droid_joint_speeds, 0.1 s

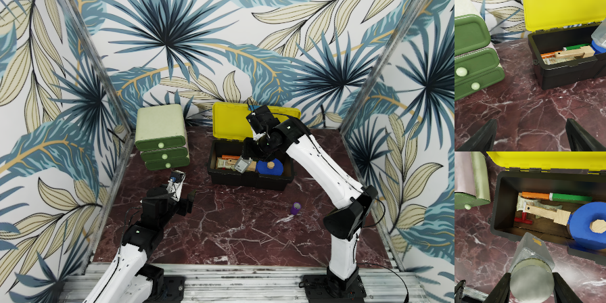R joints 37 113 126 -75 1 36, 374 -25 270, 36 28 -89, 6 -96 -28, 43. L joints -17 43 26 -9 2 3, 284 211 187, 84 -31 -46, -35 -94 -2, 72. Camera -102 68 904, 61 -2 -79, -1 -100 1

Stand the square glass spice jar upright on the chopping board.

[-0.01, 0.02, -0.03, 0.14, -0.03, -0.19, 1.00, 0.05, 0.03, 0.07, -0.10, -0.05, 0.02, 0.19]
